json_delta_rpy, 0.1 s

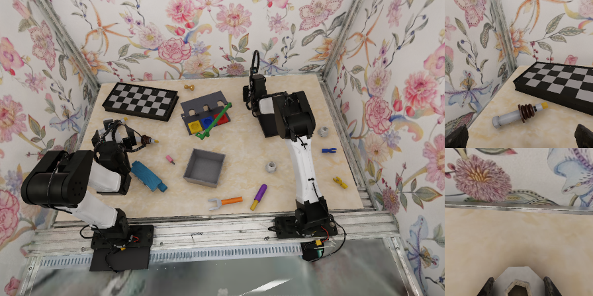R 642 -196 32, 89 2 -46, 2 -100 0, 41. L 351 357 145, 93 37 -6, 36 -91 -19, 94. Camera -183 -39 834, 53 0 -85, -5 -100 -3

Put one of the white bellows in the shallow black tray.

{"right": {"grip": 0.00}}
